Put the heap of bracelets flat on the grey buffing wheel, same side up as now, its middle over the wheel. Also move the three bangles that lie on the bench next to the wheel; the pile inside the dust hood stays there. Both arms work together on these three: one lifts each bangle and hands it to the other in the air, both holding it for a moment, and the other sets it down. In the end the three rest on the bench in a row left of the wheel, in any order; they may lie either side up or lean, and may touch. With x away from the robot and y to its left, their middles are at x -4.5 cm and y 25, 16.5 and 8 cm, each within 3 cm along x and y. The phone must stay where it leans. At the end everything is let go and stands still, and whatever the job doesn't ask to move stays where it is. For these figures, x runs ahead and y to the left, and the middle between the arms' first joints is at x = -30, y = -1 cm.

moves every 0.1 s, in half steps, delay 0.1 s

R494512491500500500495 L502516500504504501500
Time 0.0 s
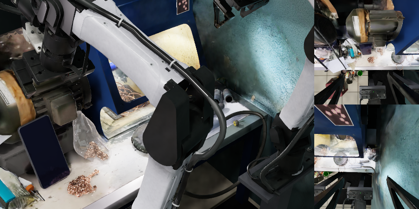C537 R546628507473589537579498561092 L447625422470588538579501561092

R488526479500500500495 L504532499506508503500
R473550456502502502485 L515564497515520505500
R463564434505504505488 L521586494523528508500
R459582415505508505479 L534614494529538509500
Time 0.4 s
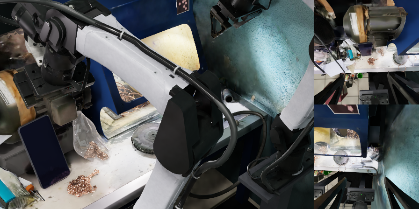C537 R542636503472589535577499564078 L446634422469585542582501558092

R458596411506512503485 L541630499531548510500
R457604413504516503478 L544640502533554508500
R458606417504520503484 L546638504537558511500
R458606421505522505477 L547630509537558511500
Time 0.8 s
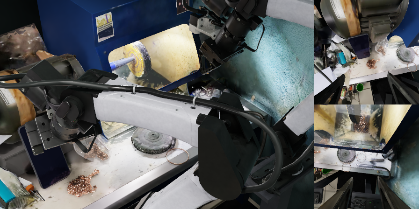C537 R532654486470589535573499568049 L449659419473576559590498544092

R457604423507524505484 L548622513536556513500
R464600432507526507482 L539602519532548512500
R466596443507526507489 L531590520527540509500
R476592463505524505492 L521570520520528504500
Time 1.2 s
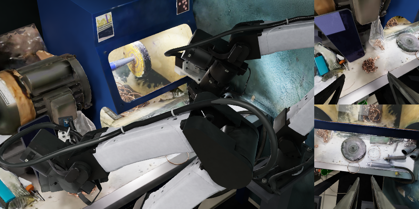C537 R523673470469588536574498568022 L452682419483565574597500523092

R482584478506522503500 L515556517514518501500
R489570492506518503500 L510534514510512502500
R492562497506514503500 L510524510508508499500
R498544502506510501500 L509510508506506499500
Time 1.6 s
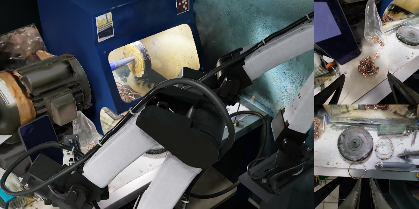C537 R519689465470587539578498563017 L452692421488561578599500515092

R500532502504508501500 L509500508507504497500
R497514504506506503500 L507496507506504499500
R497504504506504503500 L507496505506504499500
R497498506506504503500 L507496505504504499500
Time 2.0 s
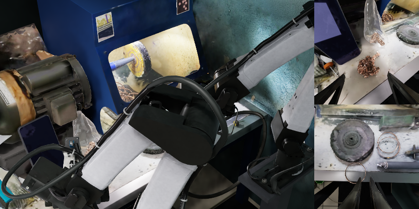C537 R519694464472587540579498561017 L452694421488561579599500515092

R497496506 L507496505504504499500
R499496506 L506496503
R499496506 L504498503
R499496504
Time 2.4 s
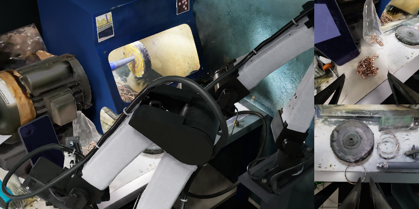C537 R519694464472587541580498560017 L453693421489559580599499514092

hold
hold
hold
hold
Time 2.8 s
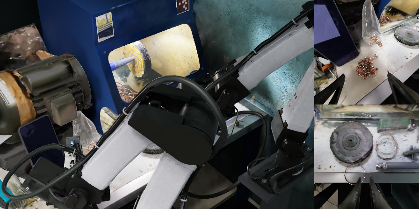C537 R519694465472586542580497559017 L453693422490559580599499513092

hold
R498508500 L499508506
R496514499 L499514514
R498528498 L501526527
R500536498 L500538533499496494500
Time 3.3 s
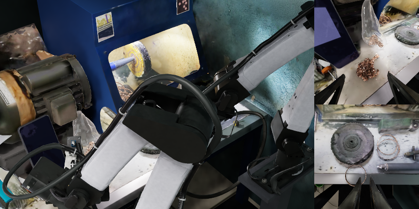C537 R518695465470585542580499559017 L452694424490557581599502511092

R502538498 L501546527496492489500
R504534499 L503546519494490487500
R504530499 L501540508494490489500
R506526499 L498534502494490491500
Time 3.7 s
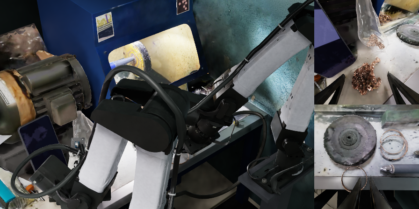C537 R518700465470586542580499559017 L453700429491557582600502510092

R504520499 L496528497495492493500
R506518499 L496522497494494497500
R511518498497498493500 L496514497496494497500
R513518496496498491500 L497512495494494497500
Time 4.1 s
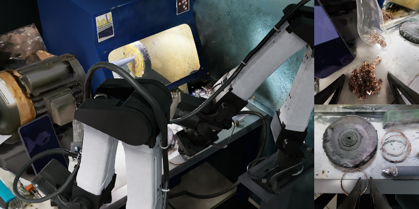C537 R517701465469584544581499559017 L453703429491557582599500511092

R513518496496498491500 L497512495494494497500
R513518496496498491500 L497510493494494499500
R513518496496498491500 L499512494494494499500
R513518496496498491500 L499512494494494499500
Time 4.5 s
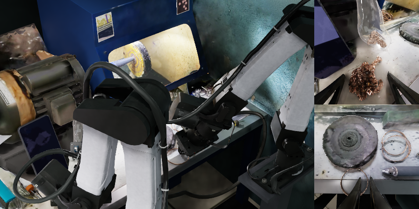C537 R517701465469584544581499559017 L453703429491556582599500511092

R513518496496498491500 L497510495494494497500
R513518496496498491500 L499510496494496497500
R513518496496498491500 L499510496494496499500
R513512496496498491483 L499504496494496499460
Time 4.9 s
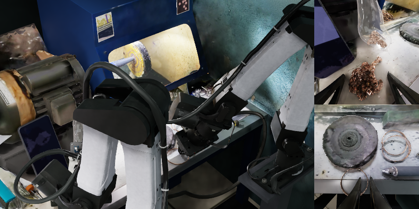C537 R517701465469584544581499559017 L453703429491556582599500511092

R513506496496498491483 L499498496494496497460
R513506494495498493500 L497498495494496499460
R509506496495498493500 L494498497496498499460
R509502494495498495500 L492492499498498502460
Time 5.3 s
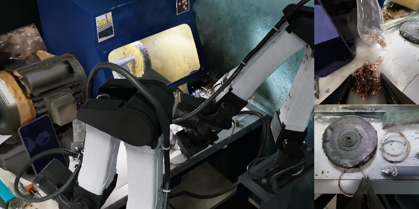C537 R517701465469584544581499559003 L453703429491558581599499512060

R509500494495498495497 L492486499498498502460
R510492492495498495497 L494470501
R508484491495498495497 L493454503
R504472489494498497497 L502430513502498509490
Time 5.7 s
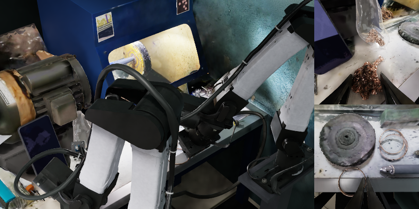C537 R519701465471585544581497559003 L455702428493561579599495513060

R494462487493498503497 L508410524506500511490
R486448489492498509497 L525394539510498514490
R479436492489500514497 L540392548510496512490
R482428501481504523497 L550404560510488510490
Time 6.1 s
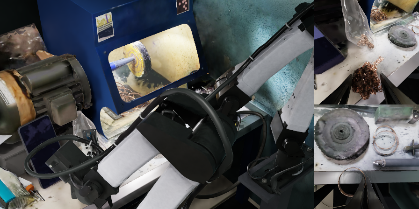C537 R523698465475587544580493559003 L464694429494563578599497510060

R488426508472506529497 L555422565509480506490
R498422520461508537497 L558446572508470499490
R502420523451506544497 L555462575507462497490
R505420519447504547497 L545470575509456498490
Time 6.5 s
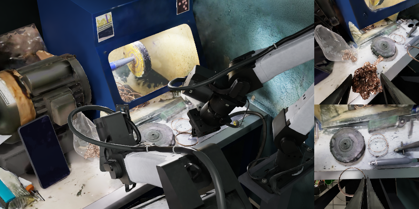C537 R525688469466587536585512551003 L480685441495561579600501506060

R504420511444498551497 L537474574507454497490
R497420504448494549497 L524470578512456500490
R492418501454490552497 L520466581516462501490
R483426495465484546497 L513472572518470501490
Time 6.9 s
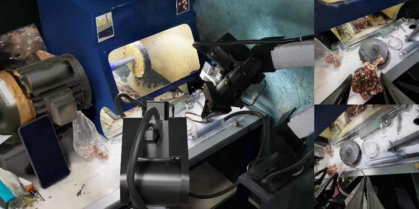C537 R531682475453586519586540531003 L493689450488565575599501515060

R479434492474484540497 L514476566516478499490
R476444487486482530497 L510474555516484499490
R477456490494484521497 L509468549516488499490
R481464492499488516497 L505462542516490499490
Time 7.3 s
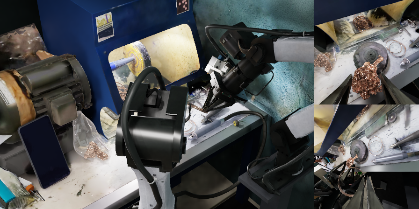C537 R531677475442581507579555525003 L496693456481565574597502523060

R484468497499490514497 L502458535516494499490
R488470500500492512497 L500456533517494497490
R487470502502494511497 L500458533515496497490
R490476500502494509497 L500458531515496497490
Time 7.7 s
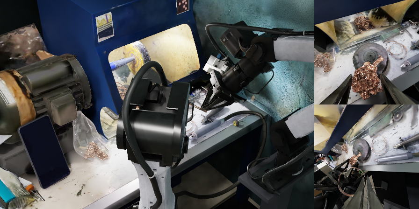C537 R530676475439579505577558527003 L496693457479564574597503525060

R494486499501496506497 L500458531514496499490
R498492500 L500466524513498498490
R500496500 L499478514508498499490
L499486506
